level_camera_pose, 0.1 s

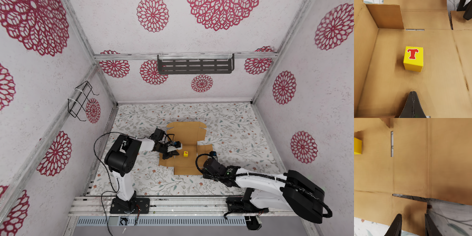R 149 872 301, -29 86 42, 94 33 -1, 31. L -18 876 413, 76 65 -2, -2 0 -100, 0. Camera 891, -2 78 63, 100 2 0
R537718325471586542594533499031 L496719353576565498498500400000

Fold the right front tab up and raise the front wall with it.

R536716325471586541594533498032
